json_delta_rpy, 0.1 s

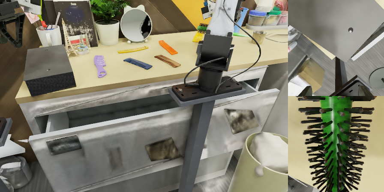R 239 -539 85, -1 1 -100, 57 -82 -1, 7. L 159 181 153, 5 -5 -100, -73 -69 0, 58. Camera -386 9 302, 79 -26 -56, -31 -95 -1

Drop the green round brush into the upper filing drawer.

{"right": {"position": {"x": 6.6, "y": 28.6, "z": -0.4}, "rotation": {"roll": -0.1, "pitch": 0.2, "yaw": 2.8}, "grip": 0.00}, "left": {"grip": 0.64}}
